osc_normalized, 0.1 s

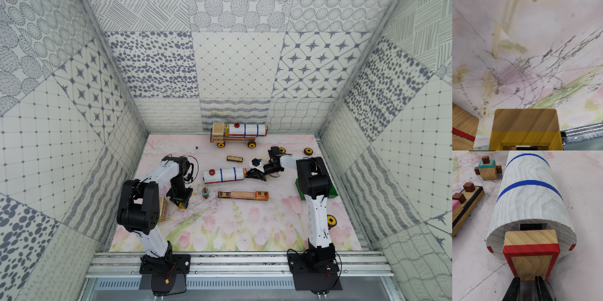R 418 -71 19, -7 91 -42, 100 8 0, 13. L 229 257 65, -32 -3 -95, -23 -97 11, 31. Camera -112 59 894, 63 -1 -78, -1 -100 0

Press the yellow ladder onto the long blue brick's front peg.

[0.000, 0.000, 0.000, 0.000, 0.000, 0.000, 0.73, 0.039, 0.001, 0.014, -0.060, -0.063, -0.061, 1.00]
